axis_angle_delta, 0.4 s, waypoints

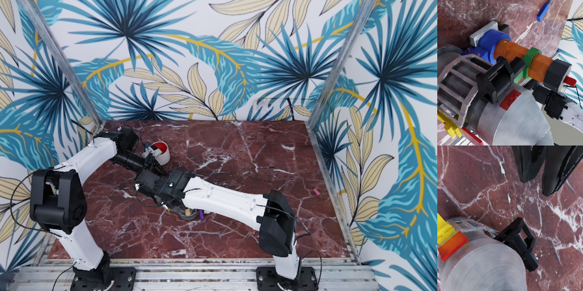R 240 61 190, 54 7 -84, 80 -33 49, 22. L 307 125 172, -15 -82 -55, 15 -57 81, 16. Camera -109 -65 883, 62 -1 -78, 0 -100 1

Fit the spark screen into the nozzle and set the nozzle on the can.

right position: 0.0 0.0 -0.2; rotation: 0.17 -0.14 0.98 0.5; gripper: 3.5
left gripper: 1.5
